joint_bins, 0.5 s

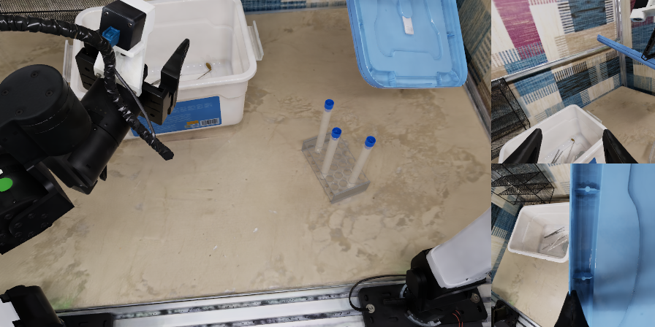R joints 9 88 115 -74 -22 9, 350 -188 375, 57 46 -68, 26 -89 -38, 0. L joints -54 55 47 13 -26 18, 266 66 371, 88 -48 5, -45 -86 -26, 60. Camera -119 -1 714, 51 -5 -86, -9 -100 0

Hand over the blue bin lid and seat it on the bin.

143 114 95 197 124 173 0 128 128 128 128 128 128 164
